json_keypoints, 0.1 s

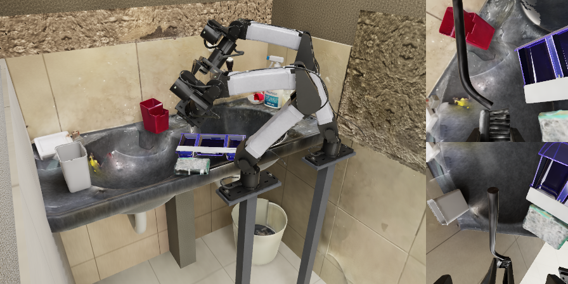R 317 198 266, 8 64 -76, -35 -70 -63, 75. L 235 295 195, 81 -8 -58, -52 -57 -64, 22. Camera -682 735 663, 75 -45 -49, -51 -86 0
{"right": {"points": [307.3, 120.6, 357.6, 334.0, 230.8, 295.9, 300.6, 164.7, 236.5]}, "left": {"points": [138.1, 305.0, 264.9, 224.3, 283.0, 181.7, 246.0, 306.7, 208.5]}}

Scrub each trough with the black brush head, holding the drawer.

{"right": {"points": [311.7, 117.7, 356.6, 337.8, 226.9, 293.1, 303.1, 160.5, 235.2]}, "left": {"points": [137.6, 298.3, 262.6, 229.4, 279.2, 187.0, 240.0, 290.4, 199.8]}}
